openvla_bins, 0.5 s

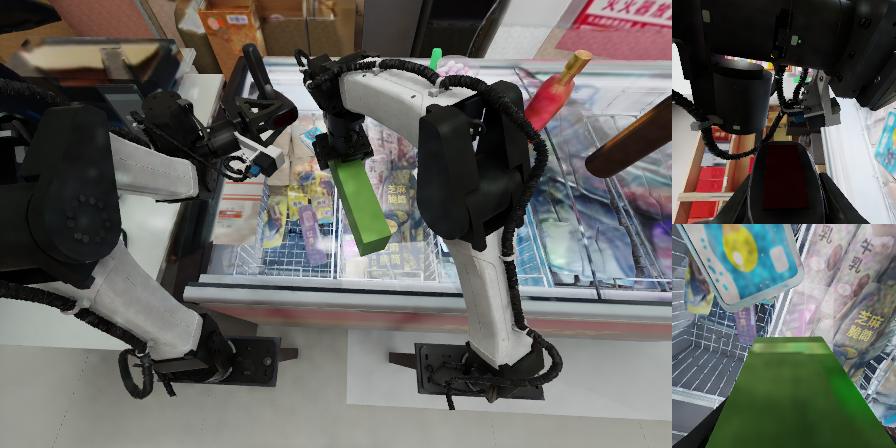R 15 -140 629, 1 31 95, 95 -29 8, 71. L -111 -209 520, 84 -48 25, 1 48 88, 43. Camera 545, -2 -43 -90

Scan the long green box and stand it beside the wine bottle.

129 126 117 139 125 129 103 128 128 128 128 128 128 53
